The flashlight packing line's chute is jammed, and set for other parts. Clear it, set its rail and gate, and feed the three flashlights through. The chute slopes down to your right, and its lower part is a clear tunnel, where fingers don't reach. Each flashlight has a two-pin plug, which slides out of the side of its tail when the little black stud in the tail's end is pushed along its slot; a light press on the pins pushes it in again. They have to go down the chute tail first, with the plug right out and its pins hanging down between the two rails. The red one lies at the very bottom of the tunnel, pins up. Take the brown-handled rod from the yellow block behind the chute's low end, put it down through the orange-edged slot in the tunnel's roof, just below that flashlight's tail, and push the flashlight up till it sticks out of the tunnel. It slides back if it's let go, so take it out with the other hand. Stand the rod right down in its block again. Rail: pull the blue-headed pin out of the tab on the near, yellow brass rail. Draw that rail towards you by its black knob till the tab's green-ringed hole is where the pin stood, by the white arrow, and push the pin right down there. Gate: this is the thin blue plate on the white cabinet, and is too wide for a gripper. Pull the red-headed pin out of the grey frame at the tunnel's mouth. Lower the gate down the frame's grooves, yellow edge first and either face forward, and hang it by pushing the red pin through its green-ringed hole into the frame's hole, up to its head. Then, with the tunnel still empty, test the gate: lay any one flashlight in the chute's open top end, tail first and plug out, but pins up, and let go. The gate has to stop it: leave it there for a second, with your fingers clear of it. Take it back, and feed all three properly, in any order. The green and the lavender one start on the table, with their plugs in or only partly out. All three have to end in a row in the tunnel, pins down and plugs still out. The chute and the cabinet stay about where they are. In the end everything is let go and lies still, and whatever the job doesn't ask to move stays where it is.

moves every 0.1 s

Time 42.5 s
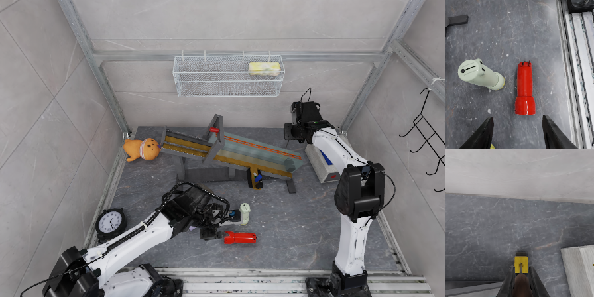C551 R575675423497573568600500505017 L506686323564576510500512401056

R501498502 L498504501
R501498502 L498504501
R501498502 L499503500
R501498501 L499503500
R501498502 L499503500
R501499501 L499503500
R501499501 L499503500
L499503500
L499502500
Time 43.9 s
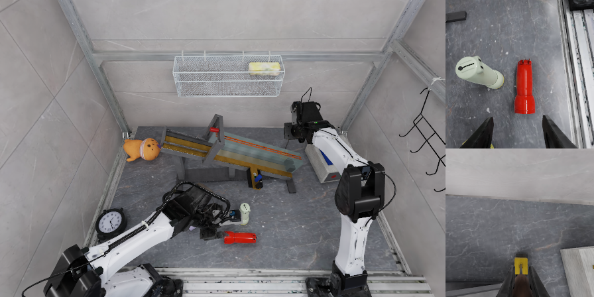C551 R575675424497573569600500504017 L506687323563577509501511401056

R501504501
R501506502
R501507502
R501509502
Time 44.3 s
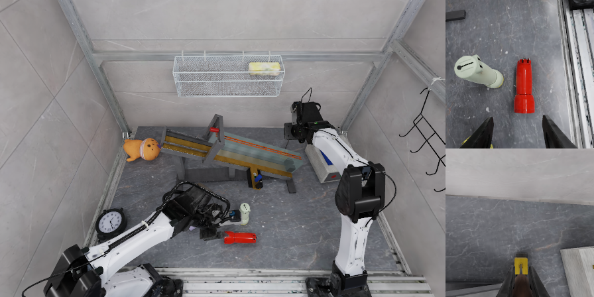C551 R575675423497572569600500504017 L505688323562578509501511401056

R501512502
R501515503
R501518503
R501520503
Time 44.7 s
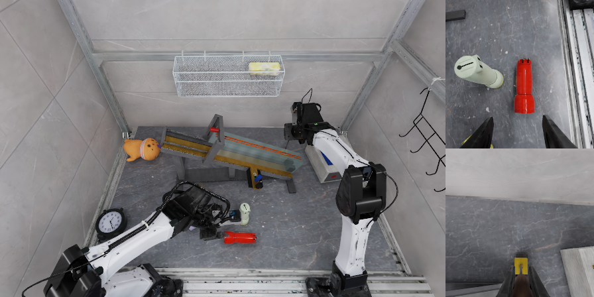C551 R575675423497571570600500504017 L505688323562578509501511401056

R501520504
R501520504
R501520504
R501520504
R501520504
R501520504
R501520504
R500520504
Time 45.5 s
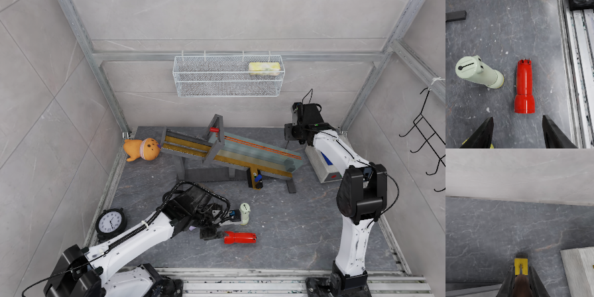C551 R575675423497571571600500505017 L506687323563577509501511401056

R500520504
R500520504
R500520504
R500520504
R500520504497499500490
R500513503496499500490
R500507503496500499490
R500500503495500499490
R500494502495500499490
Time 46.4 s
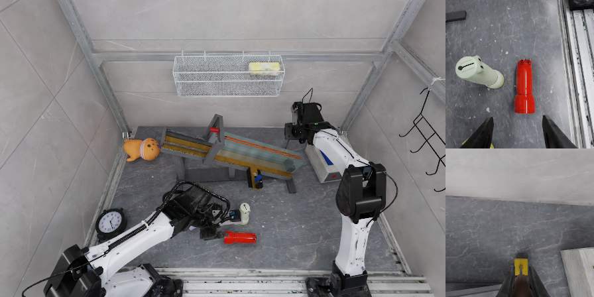C551 R576674424496572570600501505017 L506687323563577509501511401056

R500495501495500499490
R500498498496500499490
R500505497495500499490
R500509496494500499490
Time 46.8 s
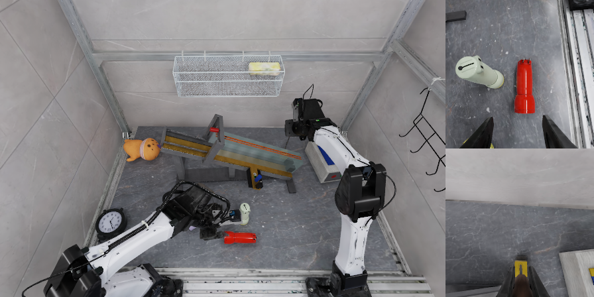C551 R576671425496571570600501504017 L506687323563577509501511401056

R500508496495500499490
R500507497496500499490
R500505498496500499490
R500505498496500499490
R500505498496500499490
R499505498496500499490
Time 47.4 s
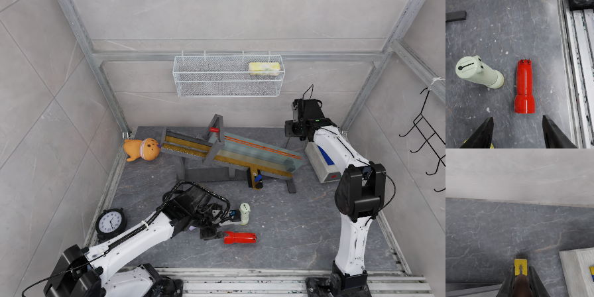C551 R576672424497572569600500504017 L506687323563577509501511401056

R500505498496500499490
R500505498497500499490
R500504498
R500503498
R499504498
R500504498
R500504498
R500504498
R500504499
R499504498
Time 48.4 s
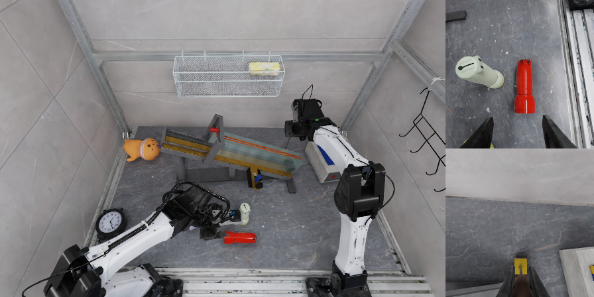C551 R576673424497573568600500504017 L506687323563577509501511401056

R499503499
R500502499
R500502499
R499502499
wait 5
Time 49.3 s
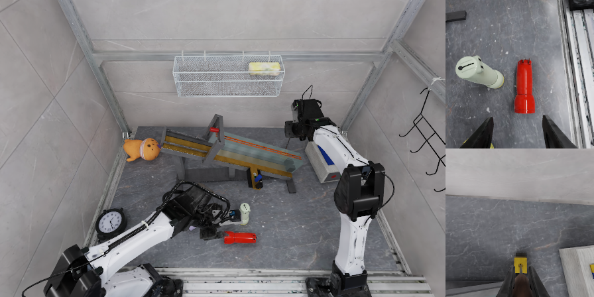C551 R576673424497574567600500504017 L506687323563577509501511401056

hold
hold
hold
R500501500
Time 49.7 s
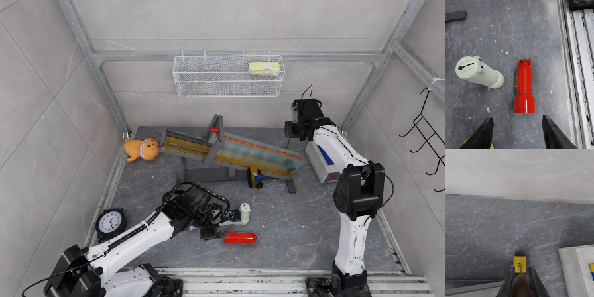C551 R576673424498574567600500504017 L506687323563577509501511401056

R500503501
R500504500
R499505500
R499506500
R500508500499499500490
R500509500
R499511499
R498512499
R499514499
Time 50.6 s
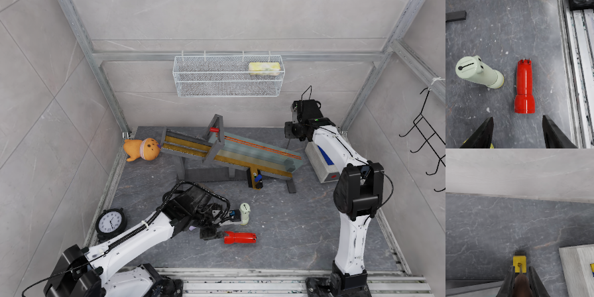C551 R576675424498575567600499504017 L506687323563577509501511401056

R499515500
R499516499
R499514498
R500512498
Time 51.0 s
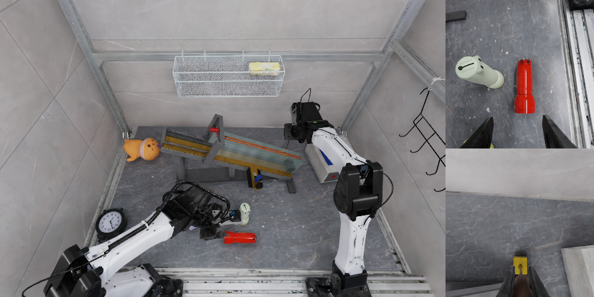C551 R576677424497574567600500505017 L506687323563577509501511401056

R500508499
R500508499
R500508498
R500508498
R500508498
R499507498
R499507498
R500505499
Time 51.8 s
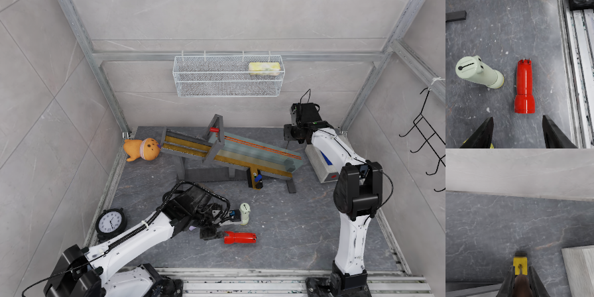C551 R576678424497574567600500505017 L506687323563577509501511401056

R501505499
R500504499
R499504498
R499504498
R500504498
R500504499
R500504499
R500504498
R500504498
R500504498
R500502498
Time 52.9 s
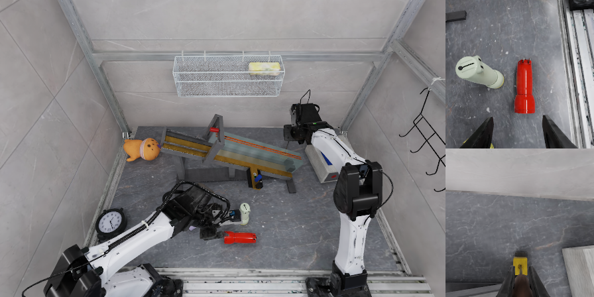C551 R576679424497574567600500505017 L506687323563577509501511401056

R500502498
R499502498
R499502498
R499502498
R500502498
R500502499
R500502498
R500502498
R500502498
R500508498
R499514497499501501490 L500500500501500499500
R498517498
R499516498499502502490
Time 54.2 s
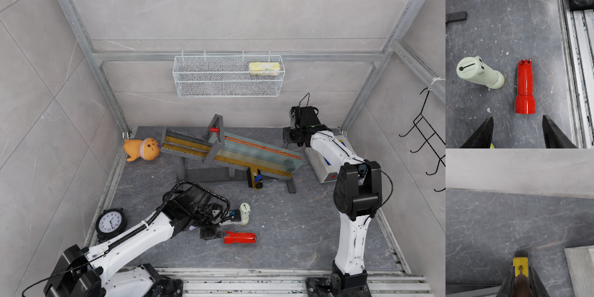C551 R576682424497574567600500505017 L506687323563577510501512401056

R500511498
R500508499 L499501499
R500505498499501501526 L499502498
R500505499499501501526 L499502498
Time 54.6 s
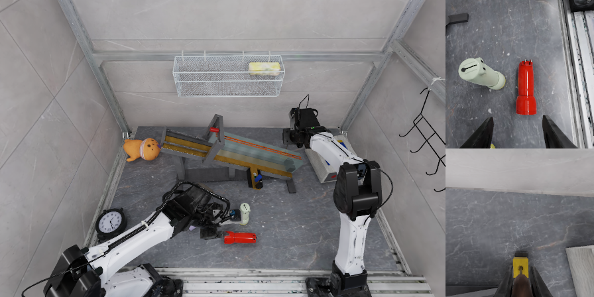C551 R576684424497574567600500504030 L506687324563577510501512401056

R500505499499501501521 L498502498
R499502500 L498503498
R499502500 L498503498
R499502500 L499503498
R501495491499501501500 L505494508497499499480
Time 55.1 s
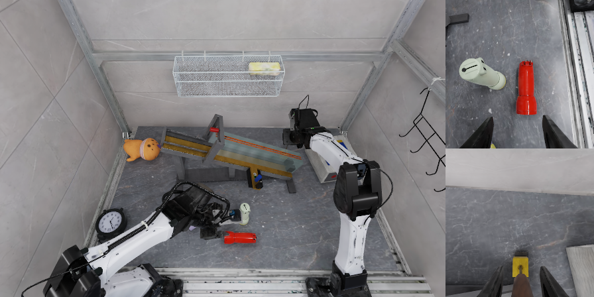C551 R576684423497575566600500504041 L506687324564577510501513401051

R502488482498502500500 L511485518495498498480
R503483476497502500500 L515479524494497497490
R504469474 L518474527494497495500
R503458475 L517476526494496495500
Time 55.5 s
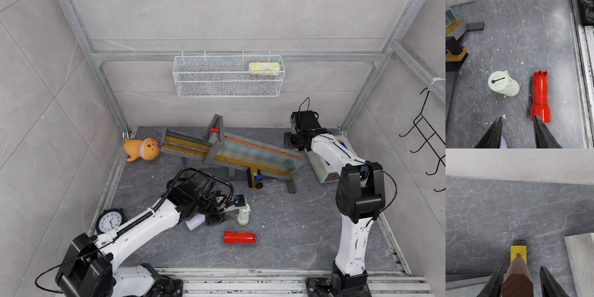C551 R577684418498578563600500503041 L510680333565575512506512401037

R502460478503502500500 L515481522493497496500
R494468471500501503500 L515483522493497497500
R486478463497499505500 L514484522493497497500
R479482455495498508500 L515483523493496496500
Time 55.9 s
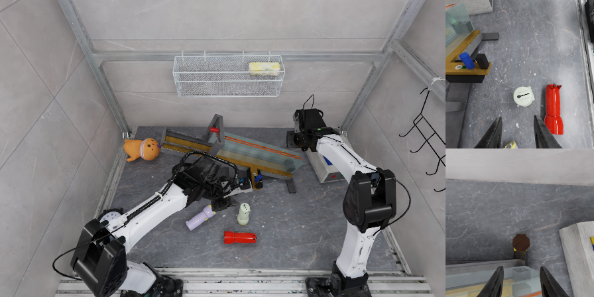C551 R576677411498578563600501503041 L515674343568572514510509401037

R477480453495498509500 L515482524493496496500
R477477453496499510500 L516482525493496496500
R479477455496499510500 L516482525493496496500
R479480454496499510500 L510490514494498498500
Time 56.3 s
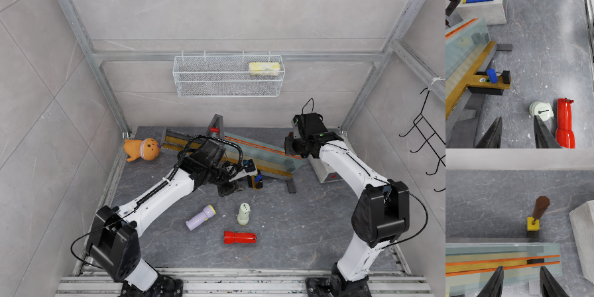C551 R570672398492579560600507504041 L520667353570570516515508401037

R478482453495499510500 L505498503494499499500
R479484454494499510500 L502503496494500500500
R477487454494499511500 L502504495494500500500
R476490454493500512500 L502503496495500500500
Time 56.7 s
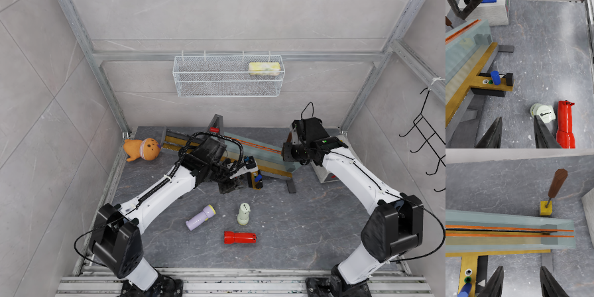C551 R563669386485581557599515505041 L520666354570570516516506402037

R475494454493500512500 L502503496495501500500
R470497459494499514500 L502503497496501500500
R467500463495499515500 L503502497496501499500
R468500470496499515500 L503502498496501499500
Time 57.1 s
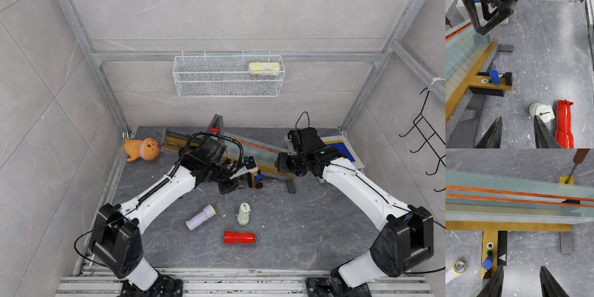C551 R555671374476583551597525505041 L520667353570570515516505401037

R471499476497500514500 L503502498496501499500
R476496482498500513500 L502502498497501500500
R480495484499500512500 L502502498497500500500
R482494486499500511500 L502502498497500500500
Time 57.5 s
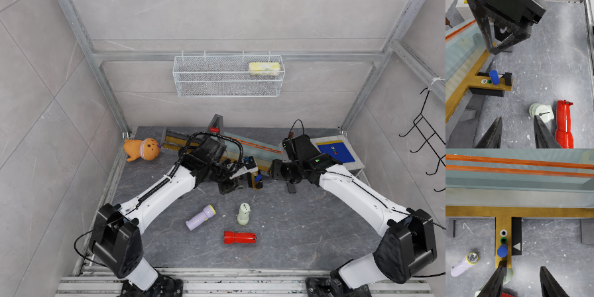C551 R548674369469583547594533503041 L520667353570570515516505401037

R484493488500500509500 L502502498497500500500
R486492490500500508500 L502502498497501500500
R488492490500499507500 L502502498497500500500
R490492490500499507500 L503502498497501500500
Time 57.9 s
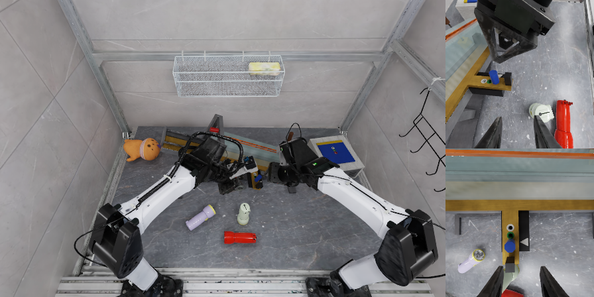C551 R545676366466582545593537502041 L520667353570570515516505401037

R491492491501499507500 L503502498497501500500
R492490493501499506500 L503502498
R494489495501499505500 L502501498
R495489497502498503500 L502503500499500500500
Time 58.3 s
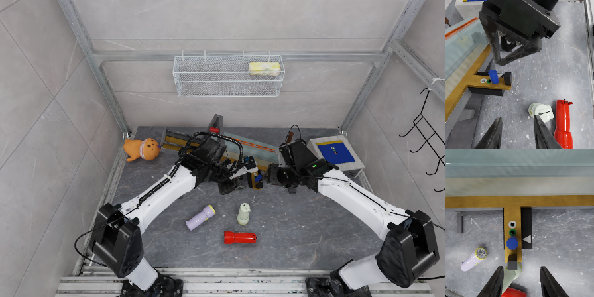C551 R544676365464582545592539501041 L520667353570570515516504401037

R496490499502498502500 L501504501501500501500
R496490499502498502500 L501504501
R496490499502498502500 L501504501
R496490499502498502500 L500504501
R496490499503498502500 L500505501
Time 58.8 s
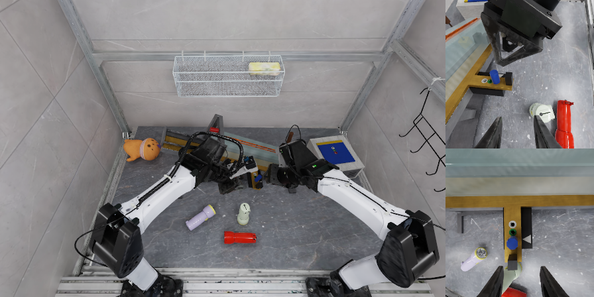C551 R544676365464582545592539502041 L520667354569570515517505402037

R496490499502498502500 L500505501
R496491499502498502500 L500505500
R497491500502499502500 L500505500
R497491500502499502500 L500505500
R497491500502499502500 L500505500
R497491500502499502500 L500505500
R497491500502499502500 L500505499
R497491500502499502500 L500505500
R498491500 L500505500
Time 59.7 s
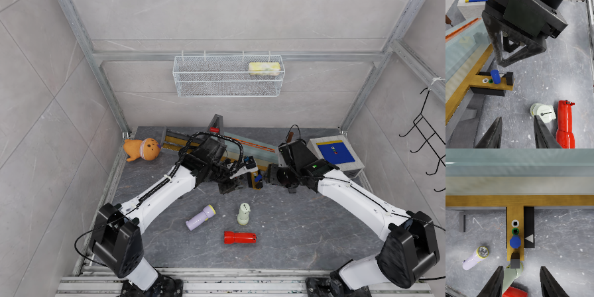C551 R543675365463581545591540503041 L520667354569570516517506402037

R499493501 L500504500
R500497500 L500504500
L500504500
L500504500
L500504499
R497511505500501499500 L500506499
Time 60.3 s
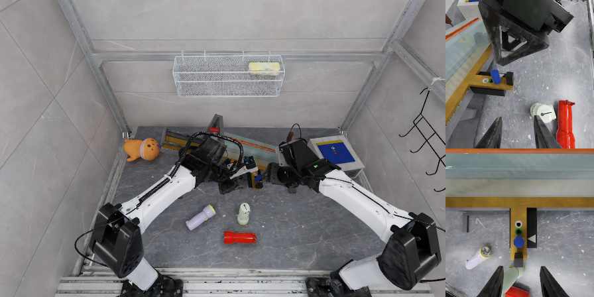C551 R543674365462580546591541504041 L520667354569570516517506402037

R494520509500503499500 L499507499498500501500
R490528513500503499500 L499506499
R489538514498503498500 L500504499
R493542513497504497500 L500502499
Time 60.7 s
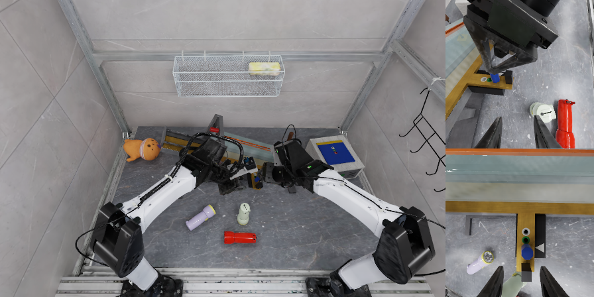C551 R539677368460579547590543506041 L520668354569571515517505402037

R495538512497504497500 L500502499
R497532511498504498500 L500502499
R497529510498503498500 L500502499
R500526506498503497500 L500502499
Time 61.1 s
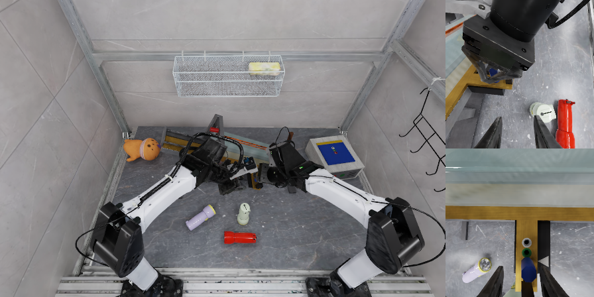C551 R536682371460578548590543506041 L520668354569571515517505402037

R502523503497503497500 L500502499
R504521500497503497460 L500502499
R505520499496503497460
R503519499496502498480
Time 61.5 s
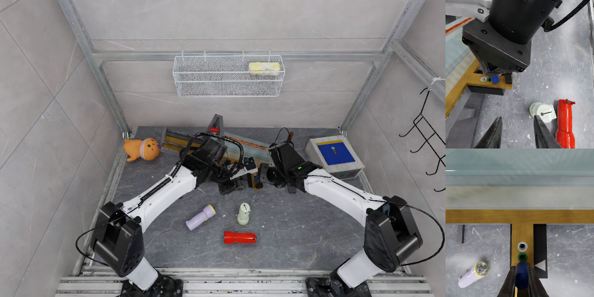C551 R537683372462578549591542504015 L520669354569571515517505402037

R501518498496501498485
R500518498496501498485
R500518498496501498485
R503504497496499499490
R505491495496497499490
R509483495496497499490
R511477494496497500490
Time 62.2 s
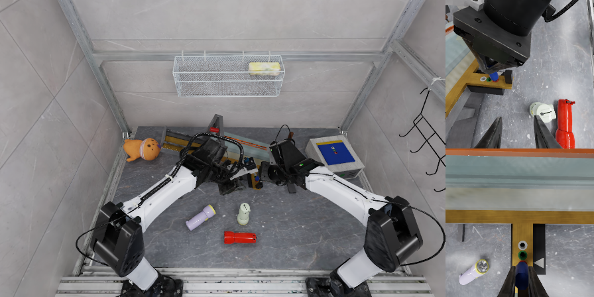C551 R538680372462579548591540505015 L520669354569571515517505402037

R522490495499494501490 L507505505500500499500
R532503496502490501490 L514511511501499499500
R532514497502491500490 L516511513
R533522497502489499490 L518508515503499498500
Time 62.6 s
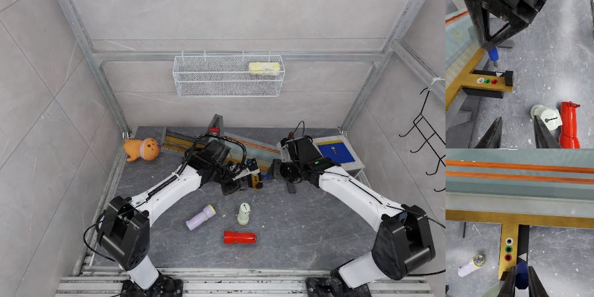C551 R548678373459578548590542510015 L523674356568572514517503401037

R527519497503488499490 L518502515504499497500
R524514497504488500490 L518499516505499497500
R519509498504490500490 L515496514505499497500
R509506498503492500490 L515494514505499497500
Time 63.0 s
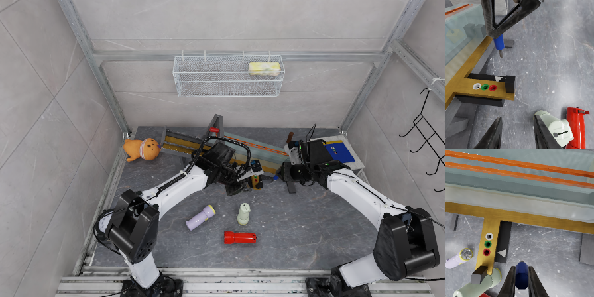C551 R555681373455576547589541520015 L526678358568572513516503401037

R502506497501495501490 L515492515506499496500
R501507496499497501490 L516493515506499496500
R502507496 L515494513505499497500
R503508496 L514493512505499497500
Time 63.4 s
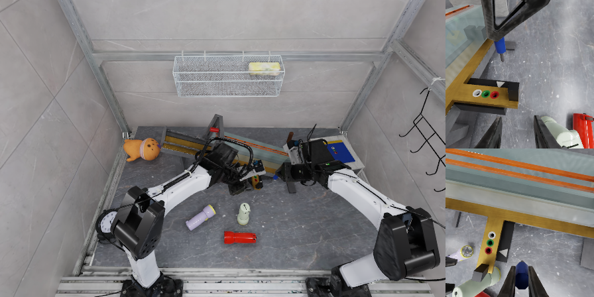C551 R555680373453575546588541524015 L529681360568572514516504401037

R503508496 L512491512505499497500
R504508496 L510488511505499497500
R504508496 L508487510504499497500
R504509497 L506488506504499498500
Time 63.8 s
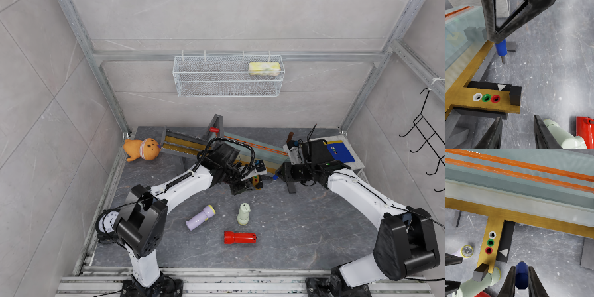C551 R555680373453575546588541524015 L530681361569571514516504401037

R503510498497501500490 L504489503503500499500
R503510498497502500490 L503490502
R503510498497502500490 L503490502
R503510498497502500490 L503491502
R504510498497502500490 L503490502
R504510498496502500490 L503490502
R503510498497501500490 L503490502
R503509498497501500490 L503490502
R503509498497501500490 L503491502
R503510498497502500490 L502491503
R503509498497502500490 L502491503
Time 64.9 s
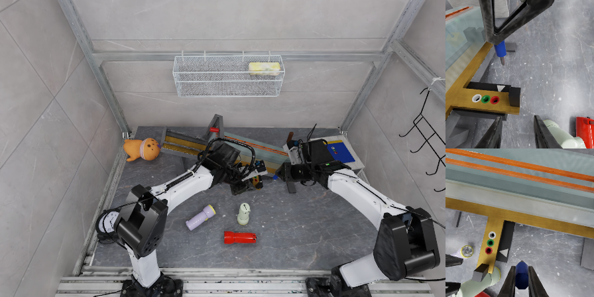C551 R554680373453575546588541524015 L530681360569571514516505401037

R503509498497501500490 L502490503
R503509498497501500490 L502490503
R503509498497501500490 L502490503
R503509498497501500490 L501491503
R503509498497501500490 L501491503
R503509498497501500490 L501492502
R503509498497501500490 L501493502
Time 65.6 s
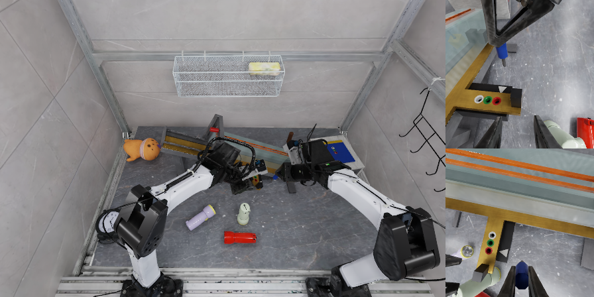C551 R554680373453575546588541524015 L530681361569571515516505401037

R503509498497501500490 L501494502
R503509498497501500490 L511494507502499498500
R502508499497501500490 L520496512504498496500
R501506499 L524501513503498496500
